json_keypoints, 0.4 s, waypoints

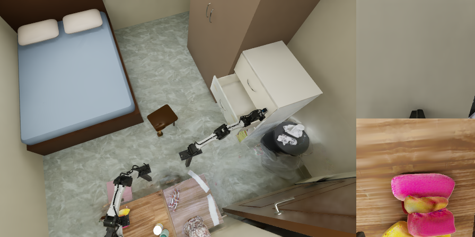R 334 -432 280, 12 -4 -99, -8 -100 3, 94. L -72 1007 286, -10 99 0, 99 10 0, 0. Camera 319 6 1778, -37 14 -92, 35 94 0
{"right": {"points": [319.3, -427.0, 399.1, 338.0, -375.3, 278.2, 329.1, -488.9, 281.9]}, "left": {"points": [-59.9, 888.1, 286.7, -62.4, 1008.5, 286.2, -82.3, 1006.5, 286.1]}}

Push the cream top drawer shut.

{"right": {"points": [319.7, -427.1, 398.5, 338.1, -374.7, 277.8, 328.6, -488.2, 280.9]}, "left": {"points": [-62.1, 887.8, 284.8, -62.8, 1008.2, 282.3, -82.7, 1006.4, 282.3]}}
